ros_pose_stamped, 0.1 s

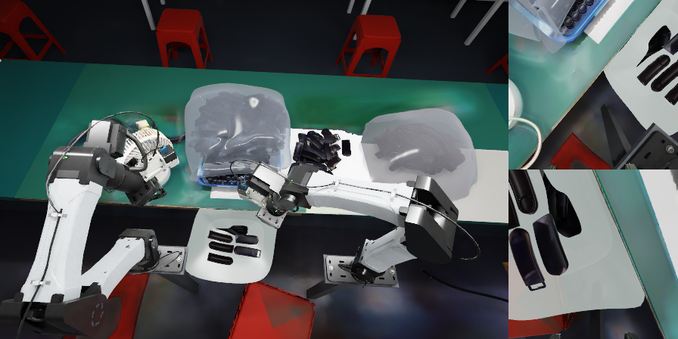R 128 -29 89, 7 22 -97, 91 -41 -2, 39. L 137 260 212, 26 -31 -91, -75 -66 0, 41. Camera -154 9 842, 50 1 -87, 5 -100 2
right_pose: {position: {x: 0.1275, y: -0.0289, z: 0.0892}, orientation: {x: -0.835, y: -0.538, z: -0.089, w: 0.071}}
right_gripper: {position: 0.0390}
left_pose: {position: {x: 0.1369, y: 0.2599, z: 0.2117}, orientation: {x: 0.891, y: -0.405, z: 0.187, w: 0.086}}
left_gripper: {position: 0.0410}

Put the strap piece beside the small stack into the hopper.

right_pose: {position: {x: 0.1446, y: -0.0746, z: 0.0828}, orientation: {x: -0.872, y: -0.481, z: -0.071, w: 0.054}}
right_gripper: {position: 0.0378}
left_pose: {position: {x: 0.1370, y: 0.2599, z: 0.2116}, orientation: {x: 0.891, y: -0.405, z: 0.187, w: 0.087}}
left_gripper: {position: 0.0412}
